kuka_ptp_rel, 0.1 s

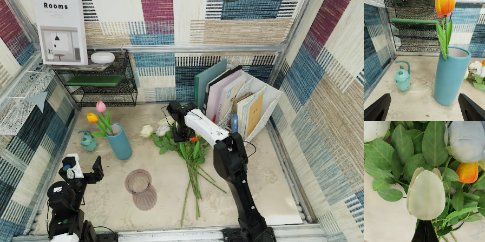R joints 31 131 120 -72 2 21, 409 -60 92, 11 4 -99, 17 -98 -1, 4. L joints 11 20 7 8 11 1, 265 324 197, 100 1 -10, 1 -100 0, 92. Camera -109 -34 886, 63 -3 -78, -4 -100 0

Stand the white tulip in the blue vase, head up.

R: PTP_REL {A1 0.49, A2 -2.77, A3 -0.92, A4 1.71, A5 -0.34, A6 -0.52}
R: GRIP(0.0)
